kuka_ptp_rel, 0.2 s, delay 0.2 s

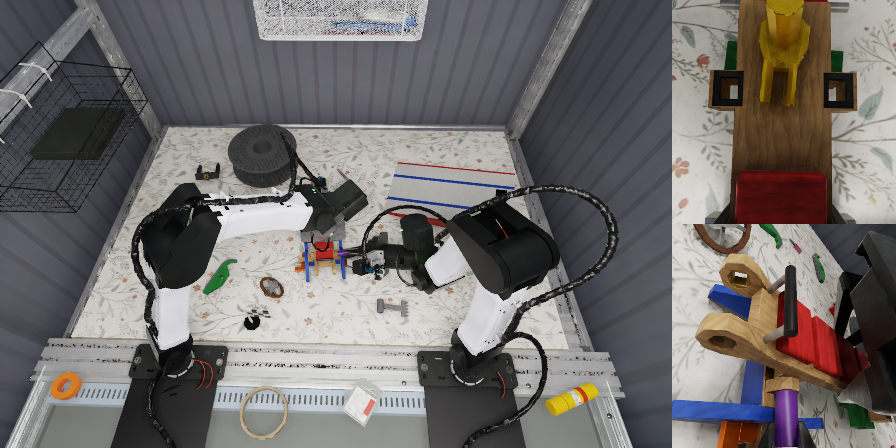R joints 25 99 19 51 -45 -71, 252 -58 47, 27 90 -35, 70 7 71, 13. L joints -53 113 81 -42 -25 -55, 313 10 57, 49 6 -87, 11 -99 -1, 48. Camera -189 -47 818, 56 3 -83, 3 -100 -1

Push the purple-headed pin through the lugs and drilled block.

R: PTP_REL {A1 0.02, A2 0.18, A3 0.19, A4 0.04, A5 0.15, A6 0.02}
R: GRIP(9.3)
L: PTP_REL {A1 0.68, A2 -1.24, A3 -2.23, A4 3.30, A5 1.79, A6 1.34}
L: GRIP(4.7)
